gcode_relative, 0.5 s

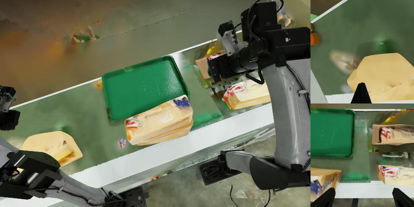R 278 -276 307, 49 -2 -87, 0 -100 2, 92. L 379 490 222, 28 16 -95, -31 -92 -25, 0. Camera 3 2 770, 44 -5 -90, -30 -95 -9

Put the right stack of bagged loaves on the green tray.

T2 G91 G1 X-5.7 Y83.1 Z-68.8 A4.3 B3.6 C-4.4 S0.0
